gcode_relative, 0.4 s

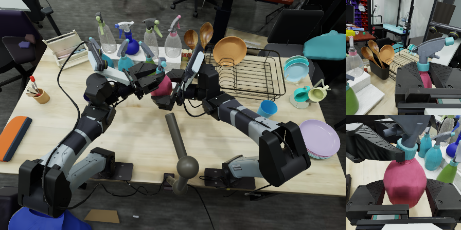R 275 59 240, 27 93 -25, 96 -28 0, 84. L 273 52 337, 55 -82 13, -83 -53 16, 28. Camera -186 -20 849, 49 2 -87, 7 -100 1

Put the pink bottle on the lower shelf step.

T1 G91 G1 X0.1 Y0.3 Z-0.5 A0.0 B0.0 C0.2 S43.4
T2 G91 G1 X3.7 Y-1.7 Z-4.6 A-2.0 B-4.9 C0.2 S0.0
